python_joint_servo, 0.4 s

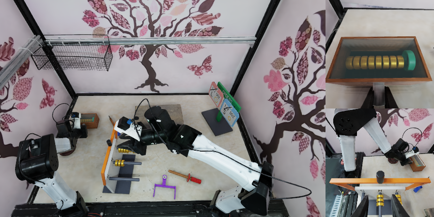R joints 56 82 82 -27 -29 -13, 178 89 341, 6 92 -39, 100 -7 0, 34. L joints 17 105 45 24 14 10, 444 408 50, 82 1 -58, 1 -100 0, 15. Camera -124 -51 889, 64 -2 -77, -2 -100 0
right.servo_j([0.970, 1.433, 1.434, -0.473, -0.498, -0.234])
right.gripper.move(0.034)
left.servo_j([0.304, 1.833, 0.783, 0.423, 0.250, 0.168])
left.gripper.move(0.015)

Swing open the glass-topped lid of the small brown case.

left.servo_j([0.313, 1.806, 0.745, 0.441, 0.254, 0.176])
left.gripper.move(0.014)
